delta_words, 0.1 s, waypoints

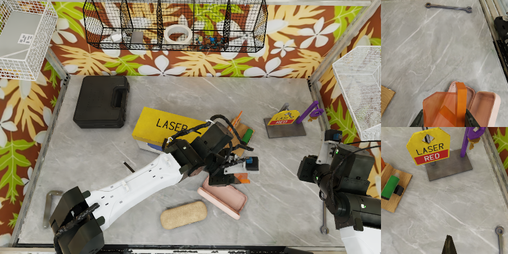R 356 625 215, 14 73 67, 98 0 -21, 0. L 148 661 176, 72 69 -11, -14 -1 -99, 37. Camera 834, 1 89 46, 100 -1 0

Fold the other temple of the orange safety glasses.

R up 14 away 4 tipaway 2 ccw 2 L right 5 down 30 near 15 tipaway 11 cw 12 tipleft 10 close 7
